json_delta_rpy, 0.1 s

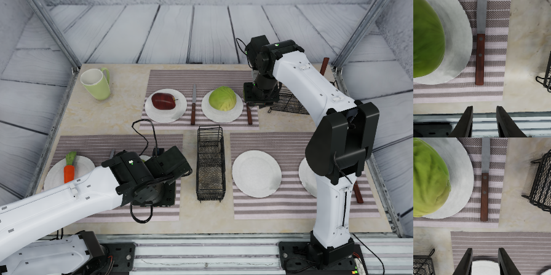R 445 -165 112, 15 -1 -99, 0 -100 1, 29. L 149 128 91, 11 -1 -99, -1 -100 1, 29. Camera 1 4 712, 47 -1 -88, -1 -100 0

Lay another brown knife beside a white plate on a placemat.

{"right": {"grip": 0.32}, "left": {"position": {"x": -0.6, "y": 0.2, "z": -1.8}, "rotation": {"roll": 0.3, "pitch": 0.2, "yaw": 0.1}}}
